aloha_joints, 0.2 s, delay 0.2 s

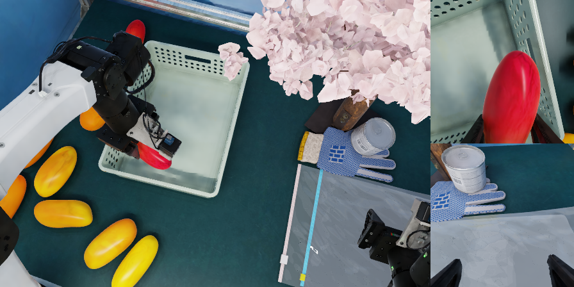R joints -1 86 26 24 -2 0, 371 -309 59, 81 1 -59, 1 -100 -1, 92. L joints -7 112 95 -75 12 96, 355 225 117, -6 -20 -98, -97 23 1, 47. Camera 161 6 762, 35 11 -93, 31 -95 0
[-0.129, 1.956, 1.659, -1.314, 0.215, 1.683, 0.51, -0.019, 1.495, 0.447, 0.427, -0.038, -0.004, 1.00]

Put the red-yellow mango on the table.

[-0.127, 1.943, 1.709, -1.372, 0.180, 1.675, 0.03, -0.019, 1.495, 0.447, 0.427, -0.038, -0.004, 1.00]
